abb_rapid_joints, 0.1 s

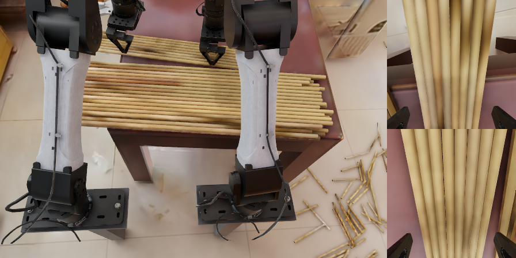R joints 6 130 104 -65 4 106, 428 -145 29, -3 -6 -100, -98 18 1, 94. L joints -11 142 125 -74 -4 -91, 470 97 34, 0 7 -100, 98 -18 -2, 93. Camera -124 -36 608, 46 -6 -89, -5 -100 4
T_ROB_R: MoveAbsJ [6.0,130.3,103.8,-65.2,3.5,106.4], vmax, fine, tool0;
T_ROB_R: g_MoveTo 94.0;
T_ROB_L: MoveAbsJ [-11.2,142.2,125.5,-74.3,-3.6,-91.0], vmax, fine, tool0;
T_ROB_L: g_MoveTo 93.4;

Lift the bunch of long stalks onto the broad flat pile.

T_ROB_R: MoveAbsJ [6.0,130.7,101.9,-62.9,3.7,106.4], vmax, fine, tool0;
T_ROB_R: g_MoveTo 94.6;
T_ROB_L: MoveAbsJ [-11.2,142.7,123.3,-71.7,-3.5,-90.9], vmax, fine, tool0;
T_ROB_L: g_MoveTo 94.5;
